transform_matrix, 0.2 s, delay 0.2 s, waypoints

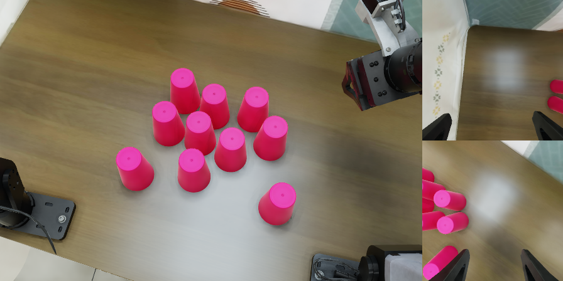R 264 -223 198, 38 23 -89, 52 -85 0, 64. L 275 354 305, 48 1 -88, 1 -100 0, 92. Camera -96 -68 705, 39 9 -92, 21 -98 -1
right matrix: 0.762 0.523 0.383 0.264 0.469 -0.852 0.232 -0.223 0.448 0.003 -0.894 0.198; gripper: 0.064
left matrix: 0.877 0.011 0.481 0.275 0.009 -1.000 0.007 0.354 0.481 -0.002 -0.877 0.305; gripper: 0.092

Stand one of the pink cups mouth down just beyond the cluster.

right matrix: 0.666 0.643 0.379 0.261 0.556 -0.766 0.322 -0.162 0.497 -0.004 -0.868 0.168
